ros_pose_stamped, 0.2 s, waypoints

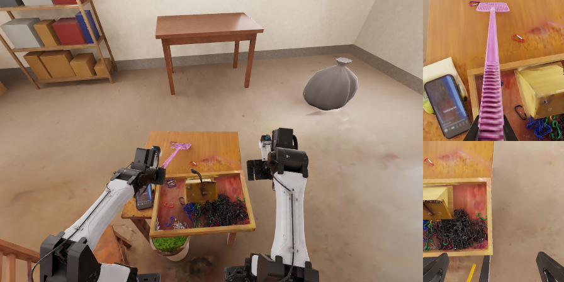R 273 -278 302, 48 0 -88, -2 -100 -1, 95. L 369 133 189, 60 -11 -79, -19 -98 -1, 21. Camera -114 -64 876, 70 -4 -72, -7 -100 0
right_pose: {position: {x: 0.2726, y: -0.2782, z: 0.3019}, orientation: {x: -0.969, y: 0.011, z: -0.248, w: 0.001}}
right_gripper: {position: 0.0946}
left_pose: {position: {x: 0.3685, y: 0.1335, z: 0.1886}, orientation: {x: 0.941, y: -0.094, z: 0.323, w: 0.027}}
left_gripper: {position: 0.0211}

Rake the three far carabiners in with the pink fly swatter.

left_pose: {position: {x: 0.3062, y: 0.1423, z: 0.1765}, orientation: {x: 0.957, y: -0.103, z: 0.271, w: 0.027}}
left_gripper: {position: 0.0000}
